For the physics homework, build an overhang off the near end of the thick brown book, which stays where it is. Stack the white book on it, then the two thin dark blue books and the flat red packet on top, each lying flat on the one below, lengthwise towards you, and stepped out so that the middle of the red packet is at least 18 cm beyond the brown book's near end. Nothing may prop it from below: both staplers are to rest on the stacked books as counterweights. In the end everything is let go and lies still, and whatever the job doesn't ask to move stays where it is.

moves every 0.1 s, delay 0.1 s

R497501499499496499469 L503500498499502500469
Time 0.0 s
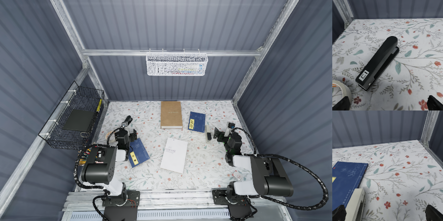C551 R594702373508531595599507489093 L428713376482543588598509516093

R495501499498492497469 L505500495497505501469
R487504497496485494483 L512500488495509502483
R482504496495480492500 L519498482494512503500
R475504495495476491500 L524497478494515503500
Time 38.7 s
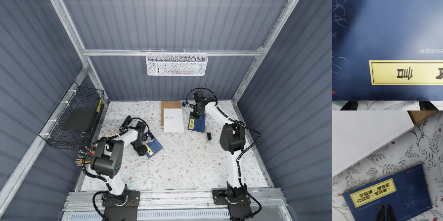C551 R545706403481593532554482583000 L453730345500600499562500422074

L507500507
L506500506
L505501504
L504501503
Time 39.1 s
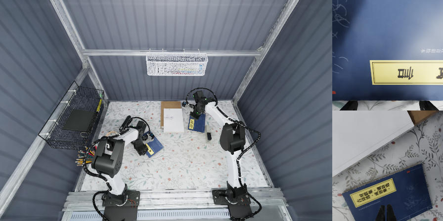C551 R545706403481593532554482583000 L454730346500600500563500422074

L503501503
L499496499
L495491495501500498500
L493480494
L492468492
R495494496499498501540 L491469493500493498487
R491488491498496501540 L490475496499485498487
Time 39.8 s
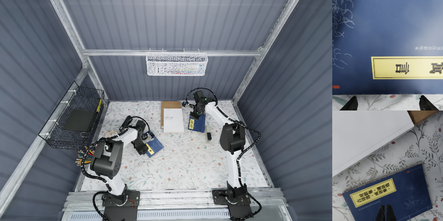C551 R545706403481593532554482583007 L455727347504600501563499422072

R485488485498495501540 L489484497496478498493
R481493480497494501523 L489489498495474498500
R476497474497493501515 L489489499494472498500
R475496472497492501500 L489491500494471498500
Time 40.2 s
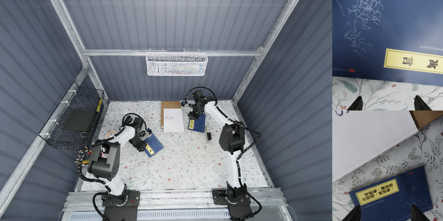C551 R542705401480593530551484585059 L454722348508600502576495435062

R477495471498493502500 L489493499492471498500
R479490474499494502500 L489494498492471498500
R479488475500494503500 L489494499492471498500
R478488477501495503500 L489493499492471499500
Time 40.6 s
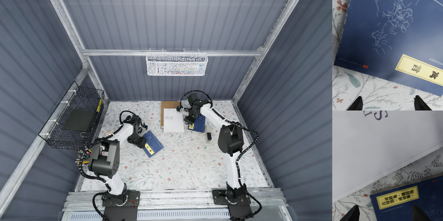C551 R535707393478595524544488589061 L453721351511599500590490457062

R478491476500495503500 L489493499491470499500
R478492476500495503500 L489493499491470499500
R478492477501495503500 L488493498491470498500
R478492477501496503500 L488494498491471498500
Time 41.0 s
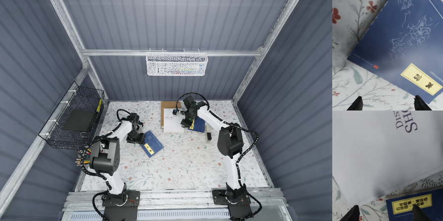C551 R528708387476595520538490592061 L452719354515599499598485484062

R477492477501496504500 L489493498490471498500
R477492478500496504500 L490494499490471499500
R478493478500496504500 L490494499490471499500
R478494477500496504500 L489494498490471499500
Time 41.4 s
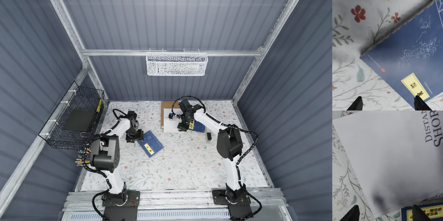C551 R521709380474595517533492594061 L450718358519598499598481511062

R479495476500497503500 L489493497489471498500
R478494476500496503500 L489493498489471498500
R478494477500496504500 L489494498489471498500
R479494477500496504500 L489495497488471498500
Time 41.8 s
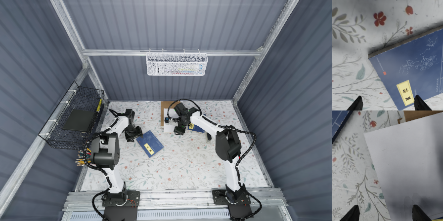C551 R515711374473595514527494596061 L449717361523597498590480537062

R480495477499497504500 L489495496488471498500
R479495477499497504500 L490495497488471499500
R478496477499497504500 L490495497487471499500
R479498476499496504500 L490495497487471498500
